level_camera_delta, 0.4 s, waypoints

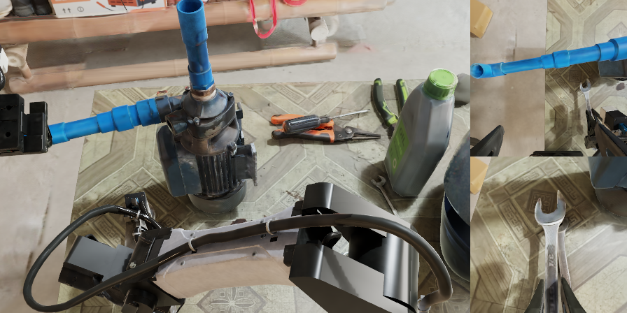R -140 713 337, -13 79 60, 98 1 21, 16. L -293 478 391, -1 90 43, 100 -3 8, 92. Camera 774, 0 79 61, 100 0 0

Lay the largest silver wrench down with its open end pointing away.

R559507465499507499484 L500500500
